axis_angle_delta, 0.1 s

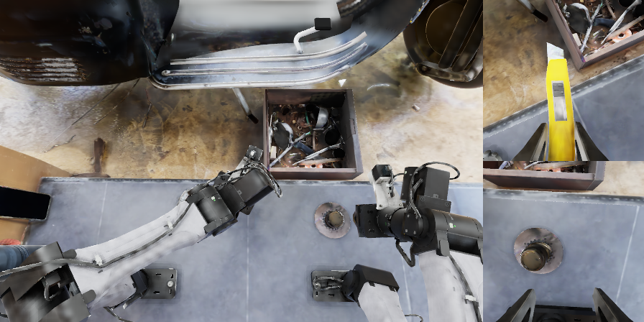R 160 -290 278, 19 1 -98, 5 -100 0, 60. L 243 10 244, 47 -15 -87, -42 -90 -7, 28. Camera 88 1 937, 30 1 -95, 1 -100 -1

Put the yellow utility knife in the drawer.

right position: 0.0 0.0 0.0; rotation: 0.09 0.45 0.89 0.1; gripper: 6.0
left position: 0.2 -1.3 1.7; rotation: -0.89 -0.26 -0.37 5.4; gripper: 1.7
